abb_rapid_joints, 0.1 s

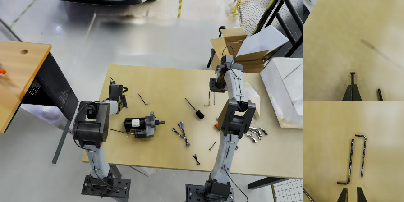R joints -6 138 129 -67 -1 -4, 524 -286 99, 25 -2 -97, -3 -100 1, 14. L joints 0 110 56 3 -11 -15, 451 262 29, 61 19 -77, 32 -95 2, 3. Camera -109 30 918, 54 3 -84, 8 -100 1
T_ROB_R: MoveAbsJ [-6.4,137.7,129.0,-66.9,-0.8,-4.5], vmax, fine, tool0;
T_ROB_R: g_MoveTo 13.6;
T_ROB_L: MoveAbsJ [0.4,110.2,55.7,3.1,-10.7,-15.3], vmax, fine, tool0;
T_ROB_L: g_MoveTo 2.7;

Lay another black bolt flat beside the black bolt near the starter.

T_ROB_R: MoveAbsJ [1.3,122.7,116.7,-64.8,-0.5,-9.1], vmax, fine, tool0;
T_ROB_R: g_MoveTo 13.2;
T_ROB_L: MoveAbsJ [0.7,111.7,53.3,6.5,-12.6,-15.9], vmax, fine, tool0;
T_ROB_L: g_MoveTo 0.0;
